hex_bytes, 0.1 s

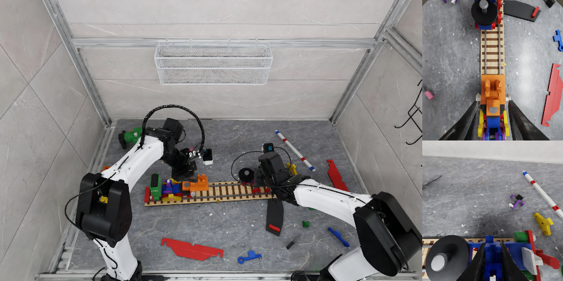R 207 774 496, -3 68 74, 100 -3 7, 22. L -55 736 454, 50 86 3, 6 0 -100, 46. Camera 888, 1 77 64, 100 -1 0

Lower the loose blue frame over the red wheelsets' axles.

7D180A7E87FD8157FDE6F800800800800800800825
